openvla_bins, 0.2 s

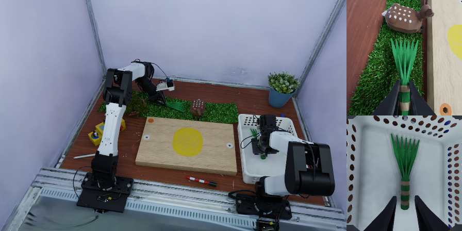R 398 148 1046, 25 30 92, 97 -10 -23, 40. L -48 -66 1226, 61 63 48, -1 62 -79, 20. Camera 882, 1 -71 -71

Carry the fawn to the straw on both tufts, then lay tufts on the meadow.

129 130 133 130 129 128 108 128 128 128 128 128 128 0
